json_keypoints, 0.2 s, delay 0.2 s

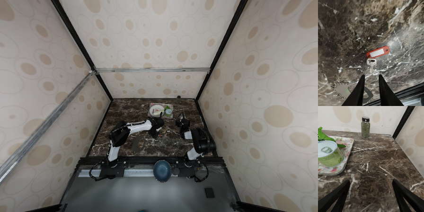R 375 -310 73, 87 -17 -46, -12 -98 13, 95. L 218 -15 40, 0 -1 -100, -69 -72 1, 28. Camera -127 -60 903, 64 -1 -77, 0 -100 0
{"right": {"points": [269.8, -289.8, 127.8, 381.7, -253.3, 65.6, 367.8, -366.3, 80.5]}, "left": {"points": [218.0, -13.7, 159.8, 201.7, -32.3, 40.0, 235.0, 2.5, 39.7]}}

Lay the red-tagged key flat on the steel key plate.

{"right": {"points": [269.9, -289.8, 127.9, 381.7, -253.4, 65.7, 367.8, -366.3, 80.6]}, "left": {"points": [214.4, -18.0, 131.5, 196.3, -31.5, 11.3, 229.9, 2.2, 11.9]}}
